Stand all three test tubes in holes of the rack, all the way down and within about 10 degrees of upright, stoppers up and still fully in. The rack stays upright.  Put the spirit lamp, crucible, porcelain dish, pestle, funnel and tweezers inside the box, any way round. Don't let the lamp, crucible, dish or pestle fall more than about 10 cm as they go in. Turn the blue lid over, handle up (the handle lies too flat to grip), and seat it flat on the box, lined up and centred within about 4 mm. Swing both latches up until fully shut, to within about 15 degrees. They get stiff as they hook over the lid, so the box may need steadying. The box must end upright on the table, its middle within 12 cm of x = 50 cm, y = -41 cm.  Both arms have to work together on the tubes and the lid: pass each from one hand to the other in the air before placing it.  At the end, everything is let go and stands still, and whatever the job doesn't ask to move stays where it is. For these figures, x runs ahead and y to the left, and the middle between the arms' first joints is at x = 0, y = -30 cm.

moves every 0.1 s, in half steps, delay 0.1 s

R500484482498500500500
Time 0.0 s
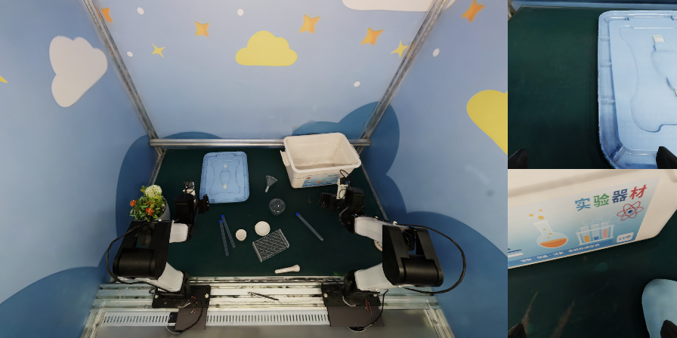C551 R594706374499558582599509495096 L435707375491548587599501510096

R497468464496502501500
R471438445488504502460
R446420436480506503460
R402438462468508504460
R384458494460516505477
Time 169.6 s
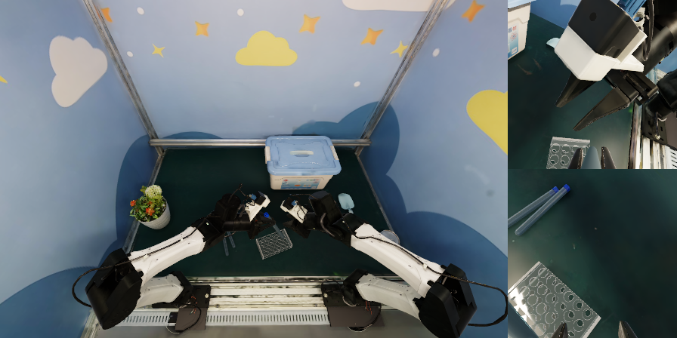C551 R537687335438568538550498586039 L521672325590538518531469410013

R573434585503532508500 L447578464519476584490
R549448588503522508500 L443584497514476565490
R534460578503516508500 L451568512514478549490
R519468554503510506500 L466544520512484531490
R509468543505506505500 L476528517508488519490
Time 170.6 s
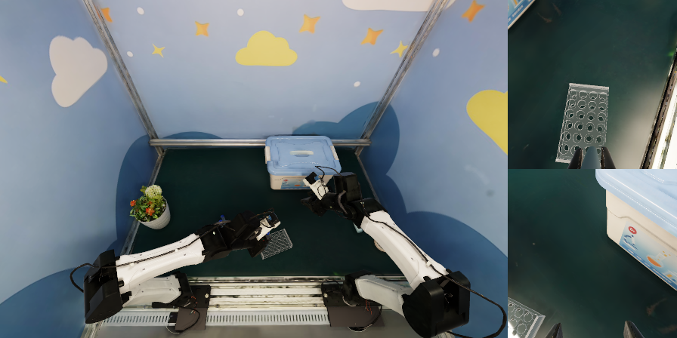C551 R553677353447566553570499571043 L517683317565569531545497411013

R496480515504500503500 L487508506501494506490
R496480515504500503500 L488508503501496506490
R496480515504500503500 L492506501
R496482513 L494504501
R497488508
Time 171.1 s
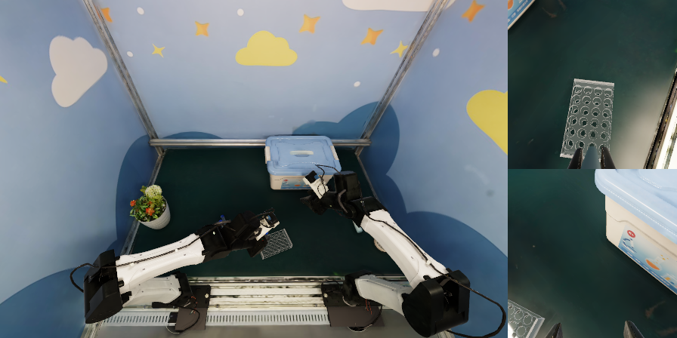C551 R553676354446565554570499571043 L515684318563571533547499412013

R499494506
R501496504
R501498504
hold
hold
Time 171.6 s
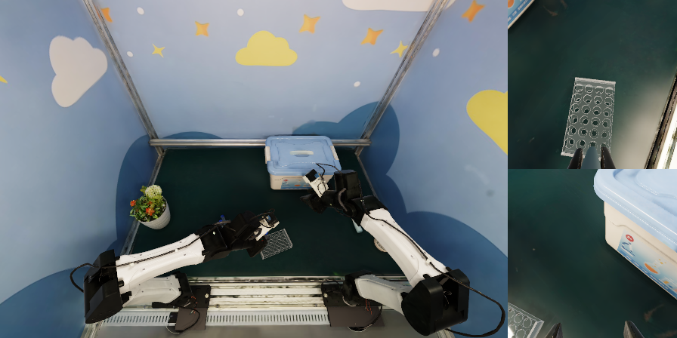C551 R553675355446564554570499571043 L515685318562571533547500412013

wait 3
L502506500
L504514499502500498490
L504520499
L506518501
L509512507503500494490
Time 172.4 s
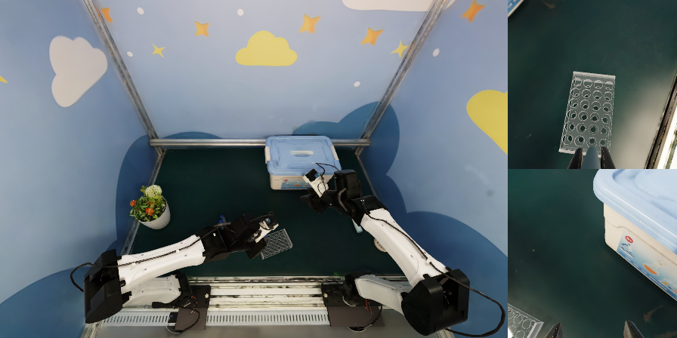C551 R553674355446564555570499571043 L514688317562572532547500412013

L509514507503498494490
L509524505
L511538505
L509546507
L507556505
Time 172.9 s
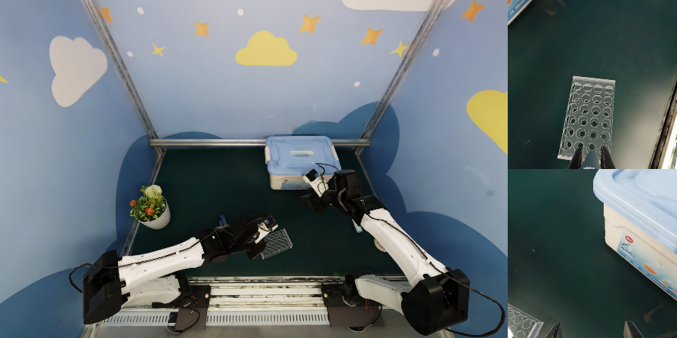C551 R553674355446564555570499571043 L515688317565568534547500411013

L501560504497500506490
L496564501493500511490
L492564497492500515490
L487562492490500517490
L485562490490500517490
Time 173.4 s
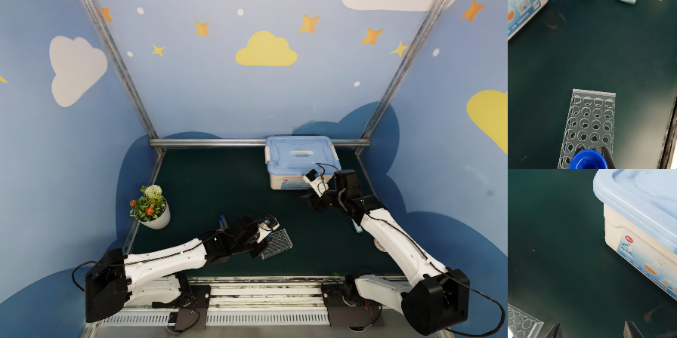C551 R553674355446564555570499571043 L518688319569563536546500411013

L483562490490500517490
L481562490490498517490
L481562492490498517490
L481562492488498520490
L479562493488498520490
